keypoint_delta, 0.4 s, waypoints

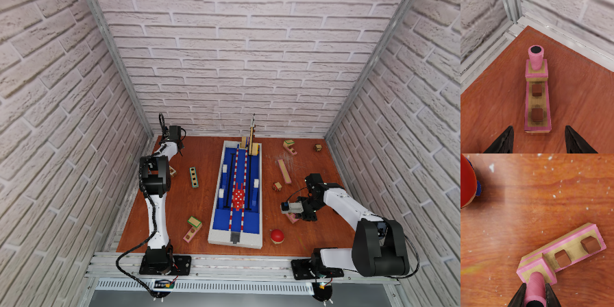R 312 836 314, -24 97 -1, 1 1 100, 17. L -340 827 721, -40 71 58, 82 0 57, 51. Camera 890, 1 78 63, 100 -1 0

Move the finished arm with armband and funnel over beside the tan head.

R500500498499500513498500479 L485537518503498505496499498
